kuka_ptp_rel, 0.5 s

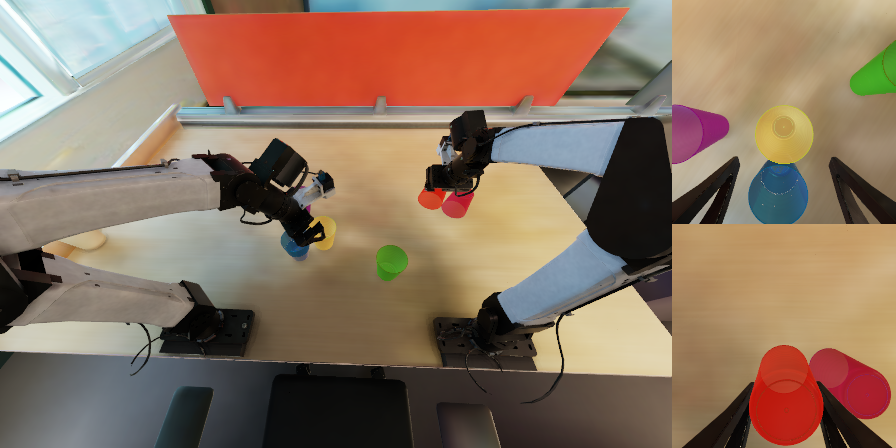R joints 7 95 62 -32 3 6, 387 -274 96, 44 0 -90, 0 -100 0, 61. L joints -41 77 50 -36 8 12, 226 83 121, 26 -40 -88, -83 -56 1, 94. Camera -86 -1 567, 58 4 -82, 4 -100 -2

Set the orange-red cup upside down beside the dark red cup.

R: PTP_REL {A1 0.12, A2 -0.18, A3 -0.14, A4 0.08, A5 0.18, A6 0.02}
R: GRIP(55.4)
L: PTP_REL {A1 -0.04, A2 -0.03, A3 0.02, A4 0.22, A5 0.09, A6 0.24}
L: GRIP(94.4)
